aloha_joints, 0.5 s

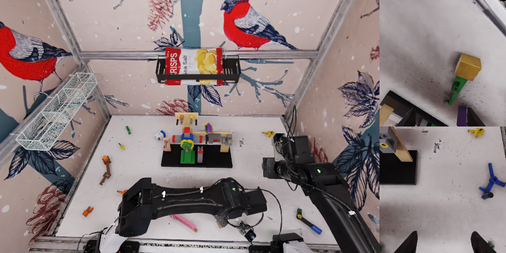R joints 8 54 60 -58 6 6, 249 -287 214, 60 0 -80, -1 -100 0, 59. L joints -79 122 105 -66 -18 61, 135 -118 87, 32 -5 -95, -61 75 -25, 56. Camera -120 -6 802, 70 4 -72, 3 -100 -2
[-1.378, 2.133, 1.832, -1.143, -0.309, 1.071, 0.61, 0.141, 0.945, 1.039, -1.021, 0.097, 0.105, 0.64]

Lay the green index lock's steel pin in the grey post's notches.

[-1.422, 2.279, 2.006, -1.362, -0.247, 1.268, 0.60, 0.141, 0.945, 1.039, -1.021, 0.097, 0.105, 0.65]
